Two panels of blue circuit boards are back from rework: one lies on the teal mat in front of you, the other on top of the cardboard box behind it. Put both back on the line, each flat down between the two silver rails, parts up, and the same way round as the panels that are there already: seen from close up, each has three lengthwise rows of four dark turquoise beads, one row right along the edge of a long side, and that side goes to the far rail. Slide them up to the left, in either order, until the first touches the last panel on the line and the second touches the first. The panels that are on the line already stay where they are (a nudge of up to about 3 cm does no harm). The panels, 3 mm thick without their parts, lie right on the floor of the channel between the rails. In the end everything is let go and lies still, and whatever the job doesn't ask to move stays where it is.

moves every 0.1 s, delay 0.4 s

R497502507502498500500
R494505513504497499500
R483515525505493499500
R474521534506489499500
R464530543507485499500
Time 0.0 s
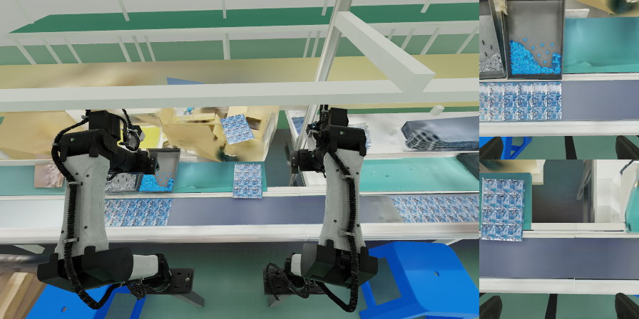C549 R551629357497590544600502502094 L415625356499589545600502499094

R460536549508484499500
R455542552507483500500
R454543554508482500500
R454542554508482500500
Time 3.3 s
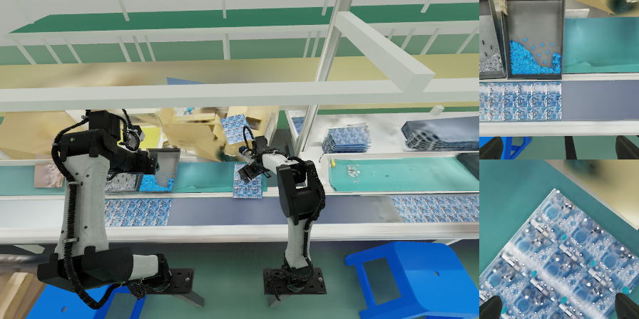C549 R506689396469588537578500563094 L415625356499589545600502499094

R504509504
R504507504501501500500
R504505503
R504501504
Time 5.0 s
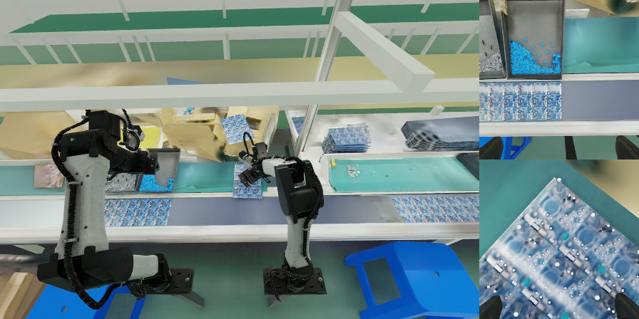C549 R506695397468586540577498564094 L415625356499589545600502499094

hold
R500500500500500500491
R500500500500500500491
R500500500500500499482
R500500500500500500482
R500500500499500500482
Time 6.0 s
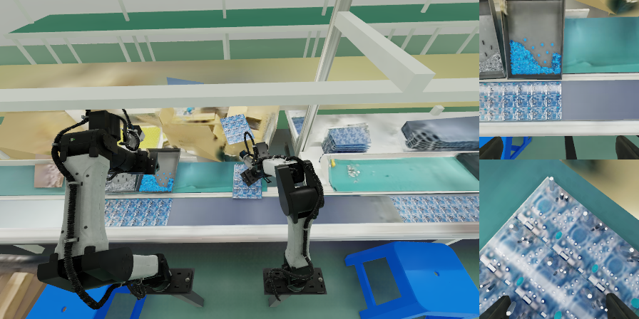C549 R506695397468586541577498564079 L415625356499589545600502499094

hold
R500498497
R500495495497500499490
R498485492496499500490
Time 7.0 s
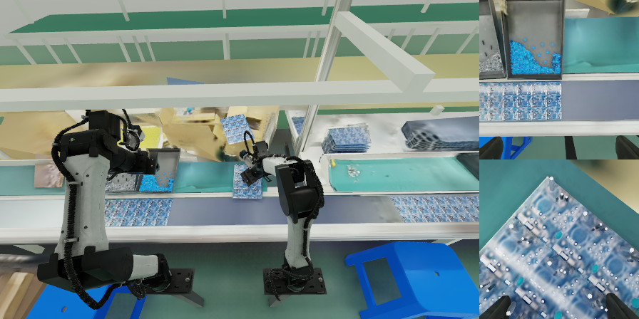C549 R506694395469588536576501565079 L415625356499589545600502499094

R421456445500446510490
R423465444499444508490
R426479440496444505490
R430494437494443502490
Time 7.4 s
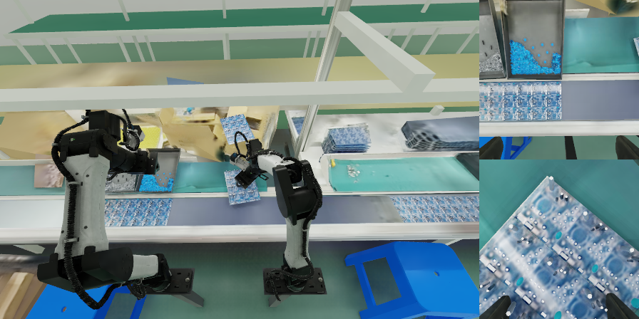C549 R495689386459589520556507582079 L415625356499589545600502499094

R434499434493443500490
R439499438494447501490
R444497444494451502490
R458502456495461503490
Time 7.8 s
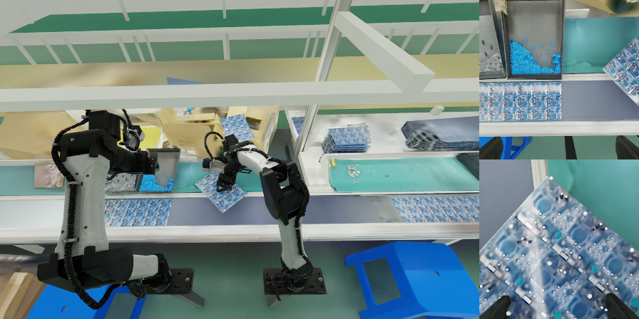C549 R469680374449586496503506600079 L415625356499589545600502499094

R470508466494471503490
R488514474493482502490
R496515481492490502490
R501511485492495501490
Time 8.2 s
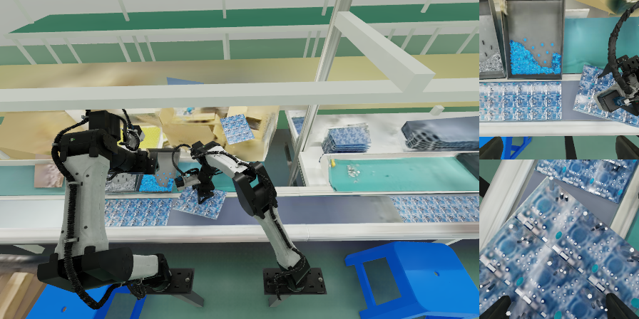C549 R443684361459586469447505585079 L415625356499589545600502499094

R501508486492498501490
R502507486492499500490
R503505487492499500490
R502503488493500500490
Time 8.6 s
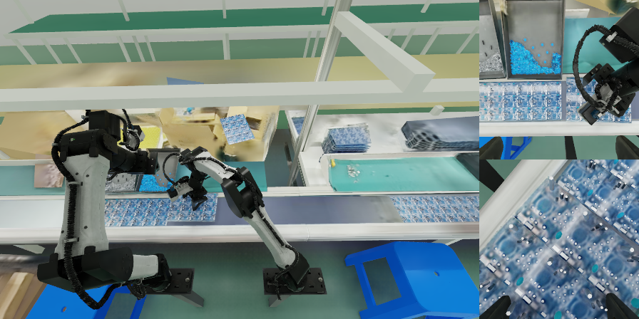C549 R439691357463585462435506576079 L415625356499589545600502499094

R502501489493500500490
R502499489494500500490
R501498490494500501490
R501498490494500501490
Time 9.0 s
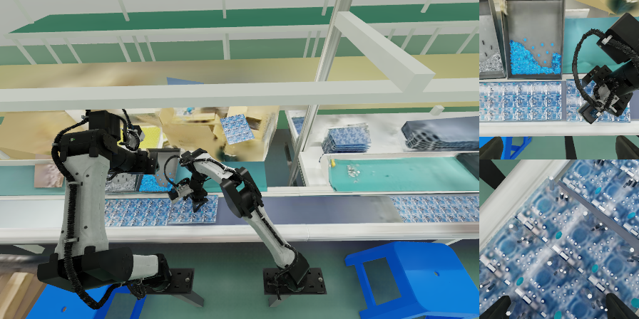C549 R439693356464584460434508575079 L415625356499589545600502499094

R501498490494500501490
R502499491495500500490
R502499492496500499490
R502498494497500499490
R502498496
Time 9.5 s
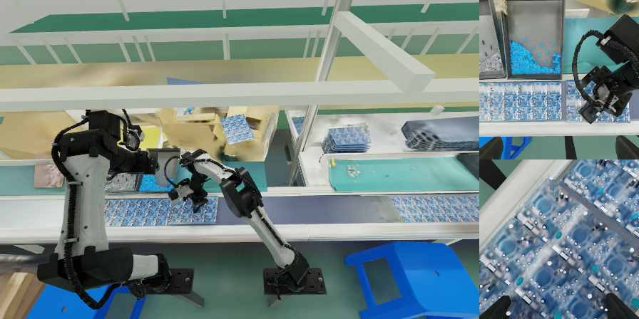C549 R439693356464583459434508575079 L415625356499589545600502499094

R503499496
R502499498
R501499499
hold
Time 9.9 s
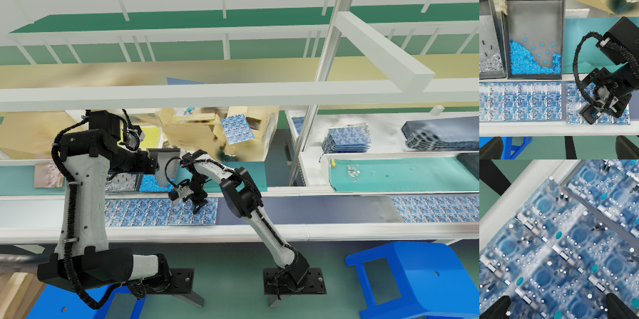C549 R439693354463582456434510574079 L415625356499589545600502499094

hold
hold
hold
hold
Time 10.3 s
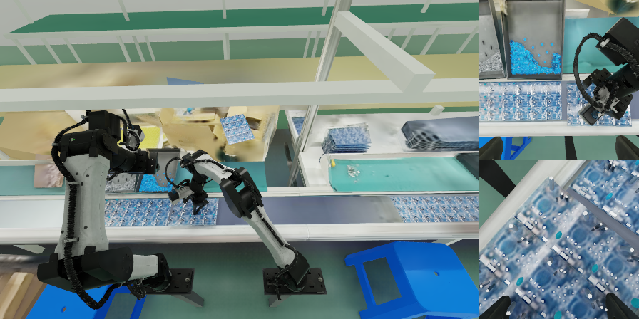C549 R440693354464582455434512574079 L415625356499589545600502499094

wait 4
R499500503502500501490
R498502505504500501490
R498504508506500501490
R497505512508499501490
R496506514509499501490
R496507515510499501490
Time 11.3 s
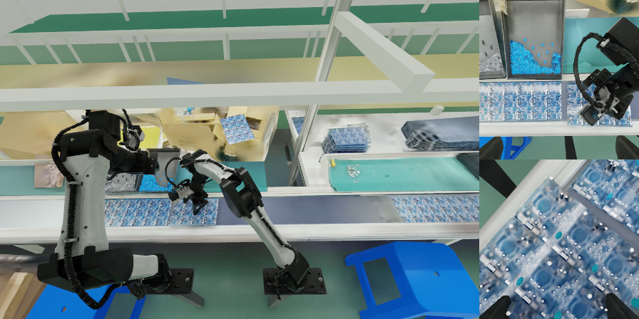C549 R440693353464582455434512574079 L415625356499589545600502499094

R495508517511498502490
R495508519512498502490
R495508518512498502490
R495509518512498502490
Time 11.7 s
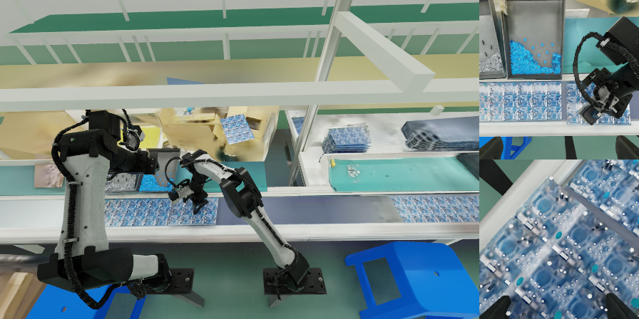C549 R439694355464583457434510574079 L415625356499589545600502499094

R495509518511499502490
R495510518512498502490
R495514516511498502490
R495517516511498502490
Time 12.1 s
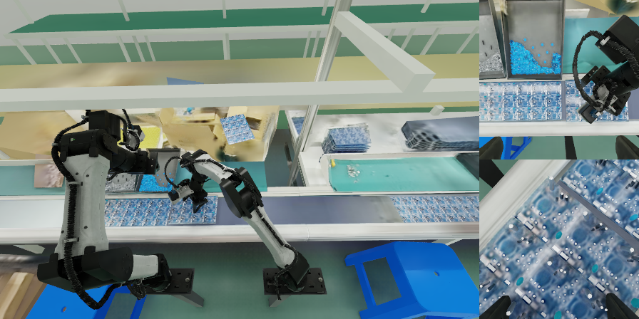C549 R439694356463584460433506574079 L415625356499589545600502499094

R496519515511499502490
R496520515511499502490
R496514513511499502490
R498513510510499501490
R498511507509500500490
R499509504508501500490
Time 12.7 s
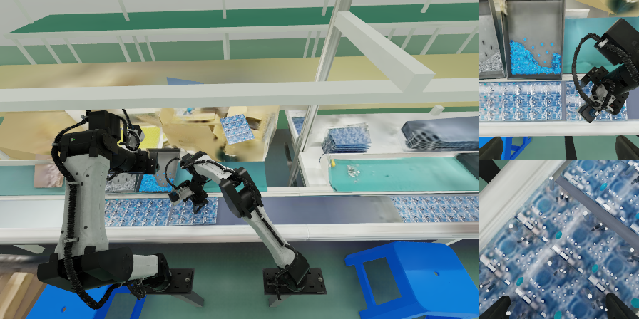C549 R439696356463584460433506574079 L415625356499589545600502499094

R499509504508502499490
R498508504507502499490
R497507504506502498490
R497507504506502498490
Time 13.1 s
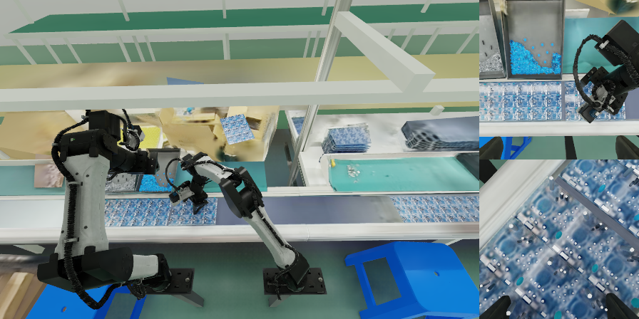C549 R438697356461584461433503574079 L415625356499589545600502499094

R498507504506502498490
R498507504506502498490
R498507504506501498490
R498507504505501498490
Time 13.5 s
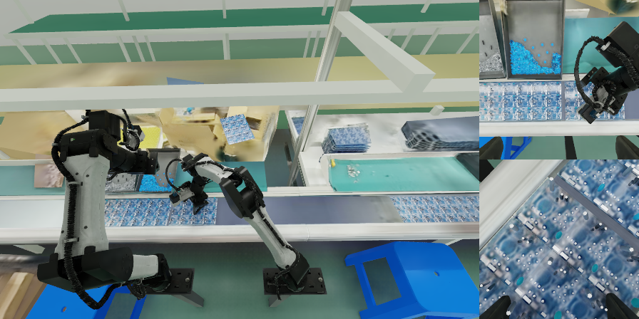C549 R438697356461584462433502574079 L415625356499589545600502499094

R498506504505501498490
R499506504505501498490
R500506504504501498490
R500505503503501499490
R501505503
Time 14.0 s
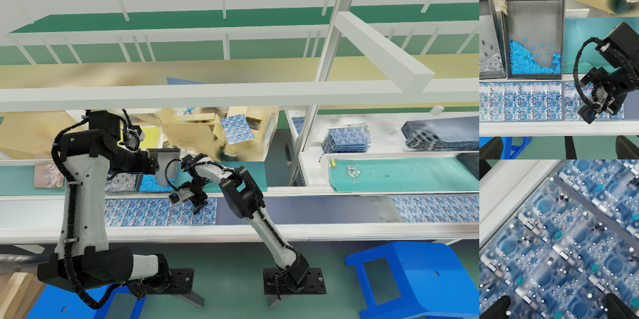C549 R438697356460584463433501574079 L415625356499589545600502499094

R502504503
R501504503
R502504502
R502504502
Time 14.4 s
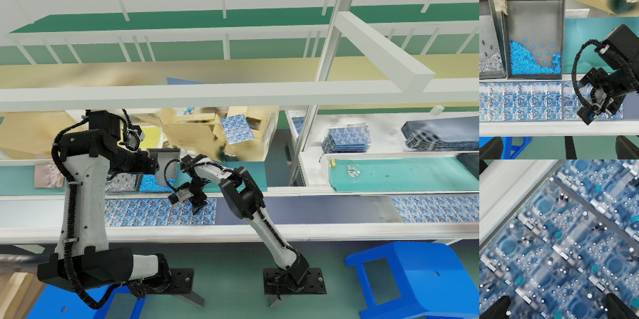C549 R437697356460585465433499574079 L415625356499589545600502499094

R502504502
R502504502
R502504502
R502504502
R502504502
R502504502500501498514
R502504502500501498512
R502503502500500499508
R503502499
R504499498499498499500
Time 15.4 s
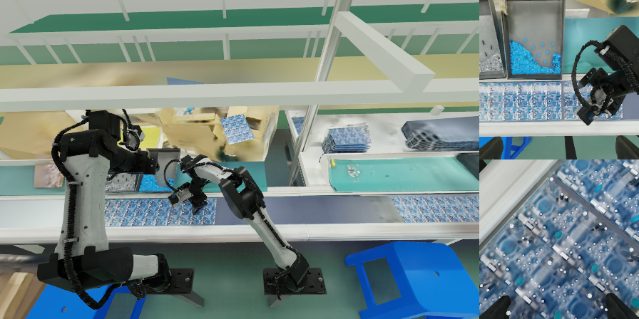C549 R438698356461586466434499575081 L415625356499589545600502499094

R505496497498499498500
R506487496498499498500
R506478495497499498500
R505470496498499498500
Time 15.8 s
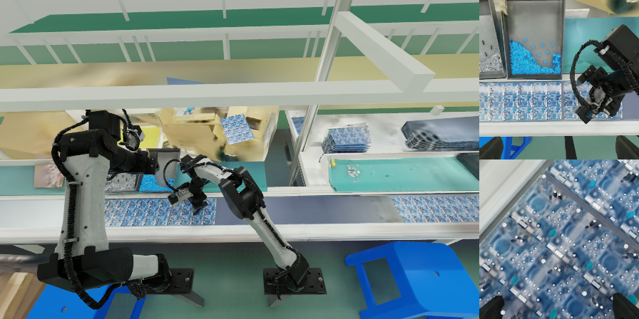C549 R437698357460586468435498576090 L415625356499589545600502499094

R501461497
R498463498499498503500
R497467498498498503500
R499476496498498503500
R499481495497498503500
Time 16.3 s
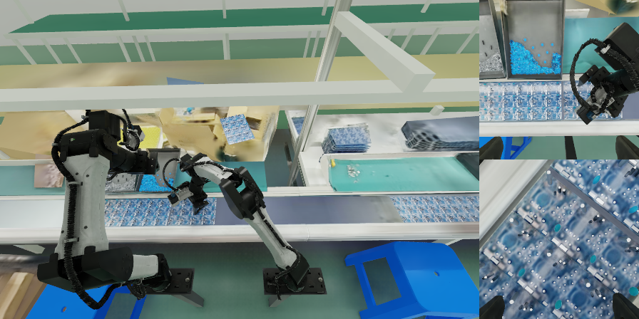C549 R438695358464588468435500576090 L415625356499589545600502499094

R501488494497498502500
R500488494497498502500
R500488494497498503500
R499488494497498503500
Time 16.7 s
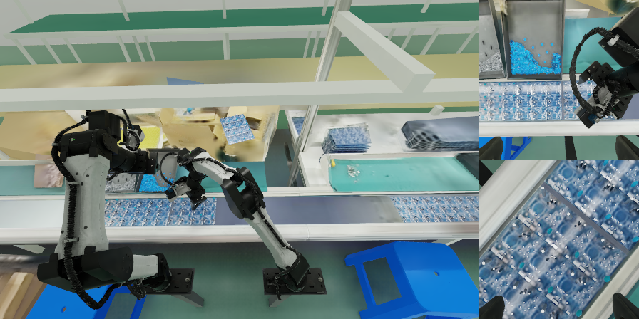C549 R437689359463588470435498576090 L415625356499589545600502499094

R498488495497498503500
R497488497498499503500
R497491498498500503500
R499497497
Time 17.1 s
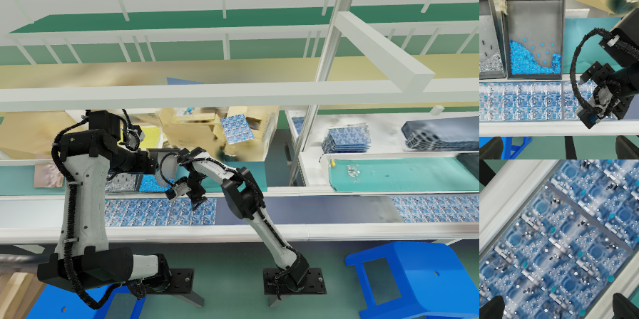C549 R438689358464588469435500576090 L415625356499589545600502499094

R499499498
hold
hold
hold
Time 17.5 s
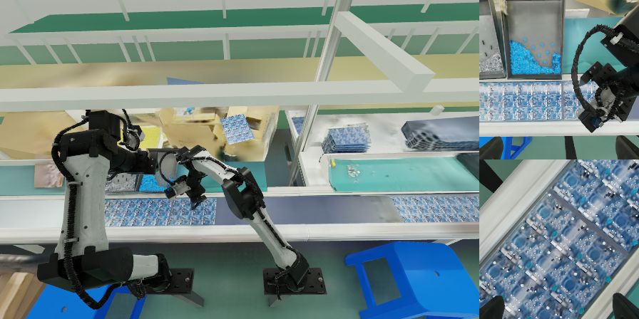C549 R438686358462587468434499575090 L415625356499589545600502499094

hold
R503497506500503501491
R505493513500507503491
R511484527499515505486
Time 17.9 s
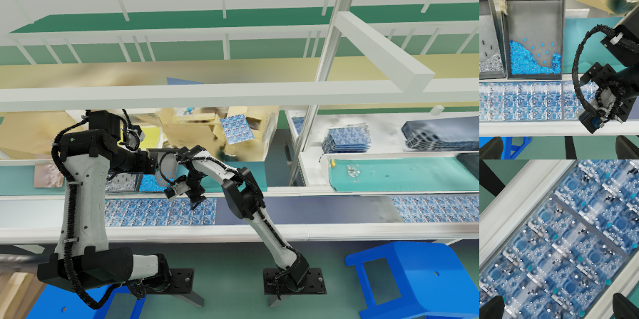C549 R437686357462586467434499575090 L415625356499589545600502499094

R518474543499524507490
R525458563501533511495
R529446573503539513500
R530440577504542514500
R530441576505543514500
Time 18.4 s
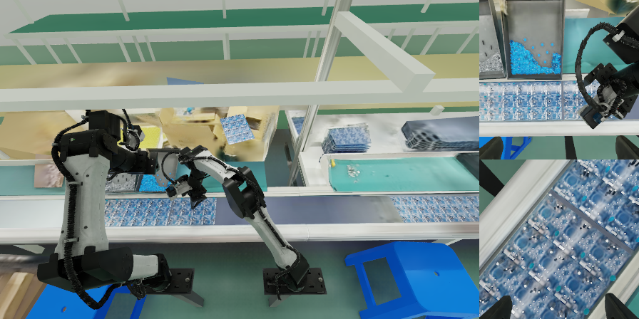C549 R441687361459585466441504581073 L415625356499589545600502499094

R529444576505543513500
R530445577506544513500
R533446582509546514500
R537441589514549514500
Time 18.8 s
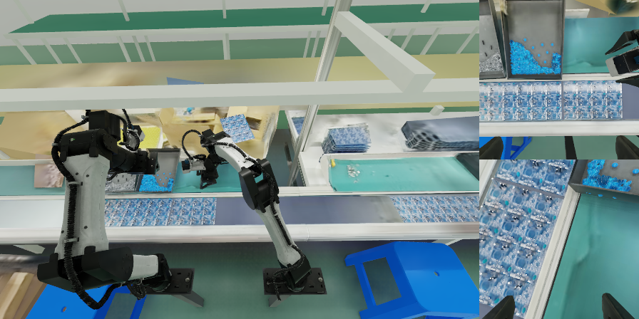C549 R452676380444581484473501596072 L415625356499589545600502499094

R544442593518553513500
R550447593519557513500
R555459590518560512500
R559466588519562511500
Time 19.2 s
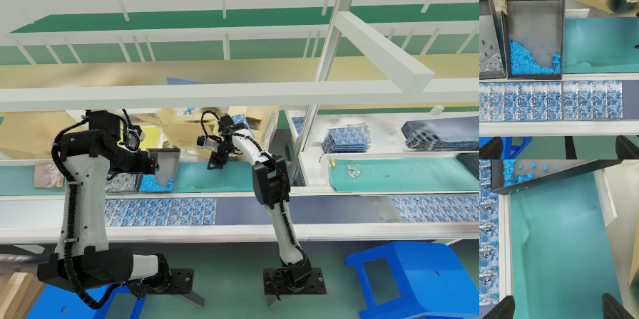C549 R463668401436577509516502599072 L415625356499589545600502499094

R556471584518558509500
R553475581517554508500
R541484575515542507500
R531495568513533506500
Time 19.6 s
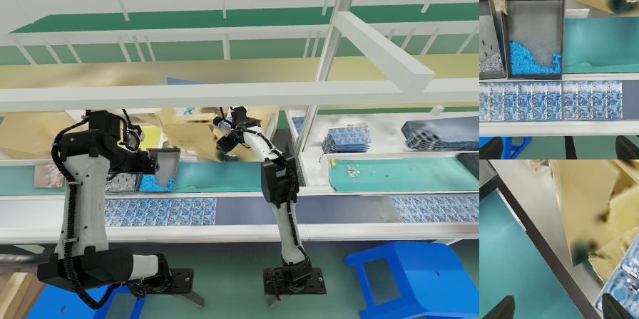C549 R476662423446571545563498578072 L415625356499589545600502499094

R523499552511522505500
R516495540510515503500
R513488528509510502500
R512484521509509501500
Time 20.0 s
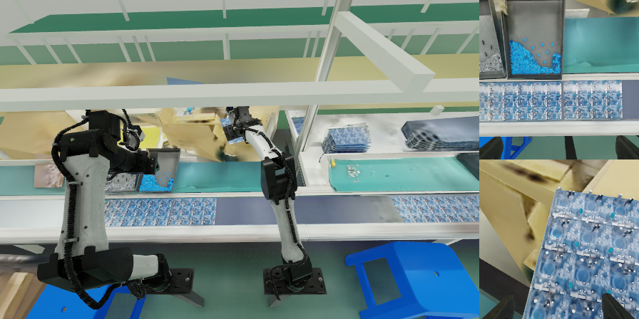C549 R487660442467564569589497545072 L415625356499589545600502499094

R513487516508508500500
R513491515507508500500
R513491514507508500500
R513491514507508500500
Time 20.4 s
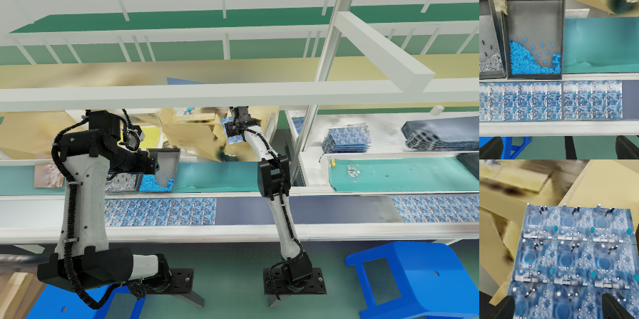C549 R488662450471561574593499537072 L415625356499589545600502499094

R511491514507507500500
R508491512506505500500
R504493509505503500500
R500495506504501501500
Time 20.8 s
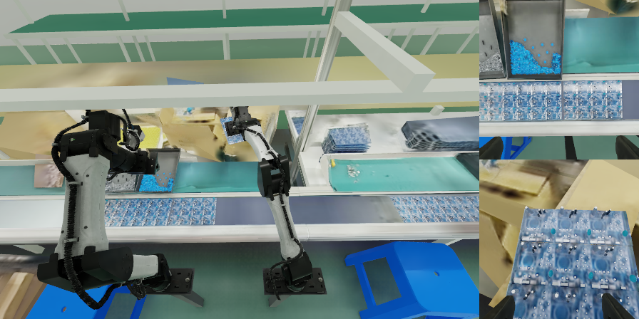C549 R489662451473561575594499535072 L415625356499589545600502499094

R498495503
R498497502
hold
R499502499
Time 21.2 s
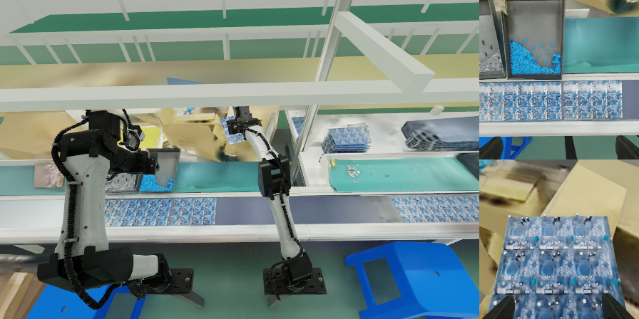C549 R492660454478557579596497529072 L415625356499589545600502499094

R499502499
R499502499
R499502499
R499502499
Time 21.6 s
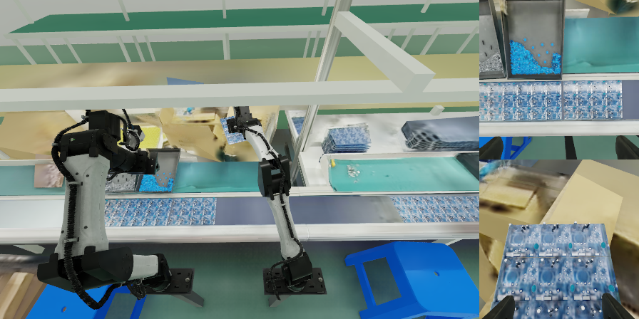C549 R492659454477555580596497529072 L415625356499589545600502499094

R499502499
R499502499
R499501499
R499502499
R500500501501499500500
R502498503503500500500
R506501505504500500500
R509505505505500500500
R509505503504500500500
R507497501505500500500
R503491498504499499500
R503496495
R502497495
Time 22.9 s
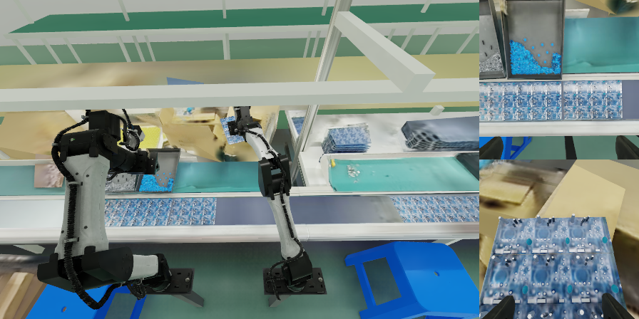C549 R493665456478555580596497528072 L415625356499589545600502500094

R503500494499500499500
R503500493
R503500493
R503500493
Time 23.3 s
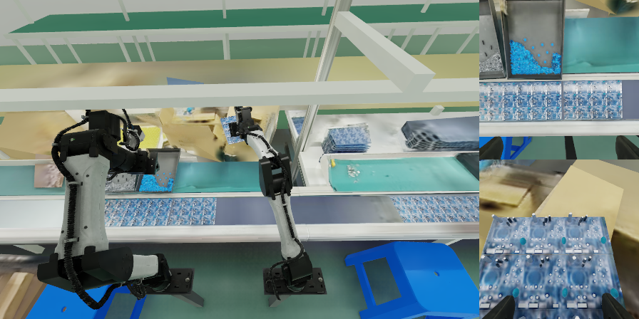C549 R494666457477551583596497529072 L415625356499589545600502500094

R503500493497500498500
R503500493497500498500
R503499493497500498500
R503500493497500498500
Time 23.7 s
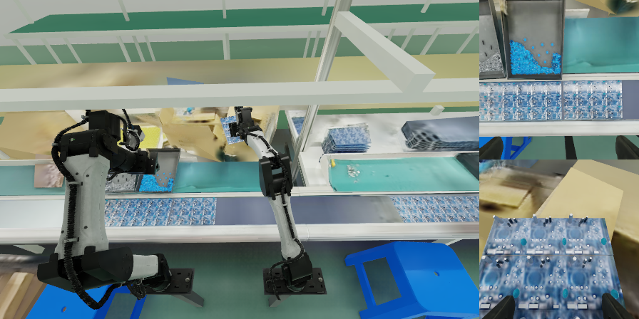C549 R493666457477551583596497529072 L415625356499589545600502500094

R503500493
R503500494
R502500496
R502500497
R502500498
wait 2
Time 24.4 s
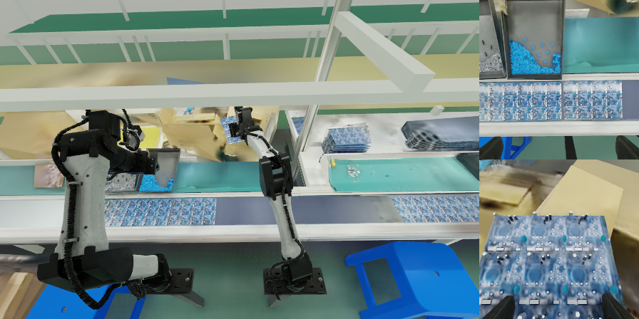C549 R494666456477552582596496529072 L415625356499589545600502500094

hold
hold
R501499501501500500491
R501499501501500500491
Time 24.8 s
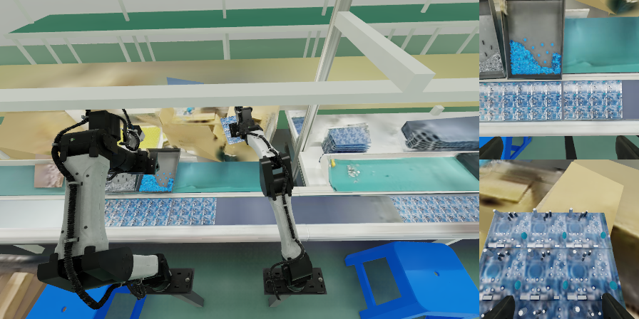C549 R494666455477553581596496529072 L415625356499589545600502500094

R501499501501500500482
R501499501501500500491
R501499501501500500491
R501499501501500500491
hold
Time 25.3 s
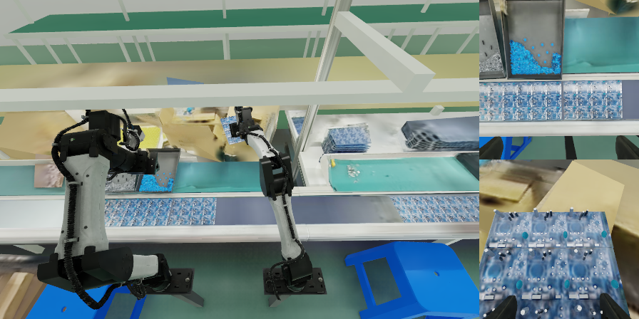C549 R494666455477554581595496529069 L415625356499589545600502500094

R500496500
R500492499502500501490
R500483497503500501490
R499473494504500502490
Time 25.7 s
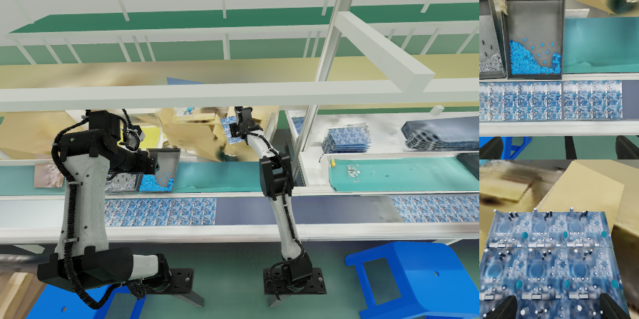C549 R494666455477554581596496529069 L415625356499589545600502500094

R496461489506498503490
R493449485508495505490
R489445471509488507490
R484442461510480509490
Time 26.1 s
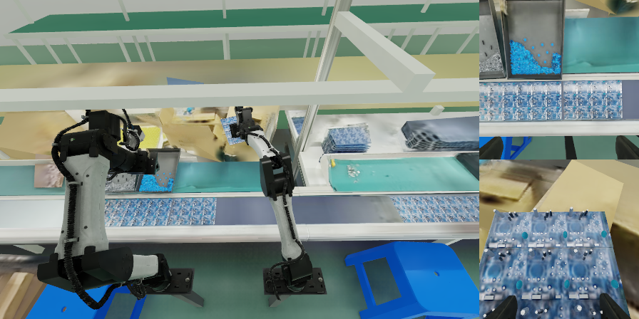C549 R494666454477554581595496529068 L415625356499589545600502500094

R481447444509471510490
R478450436510464511490
R477457428508460511490
R476462424507458511490
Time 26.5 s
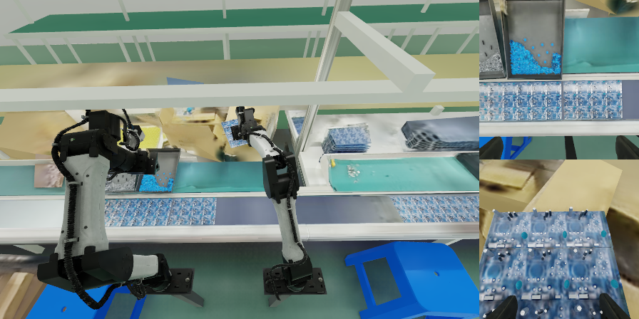C549 R496664445475559577595497532068 L415625356499589545600502500094

R477469424507458510490
R478478420505458509490
R480491421505459507490
R482501423504460506490
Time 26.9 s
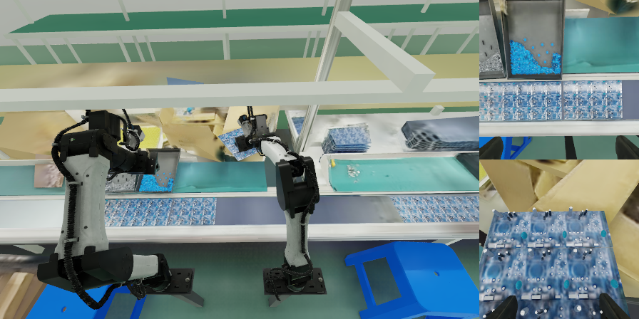C549 R497661418450561561580507559068 L415625356499589545600502500094

R483512425505462505490
R485520427505463505490
R486524428505464505490
R487524431506464505490
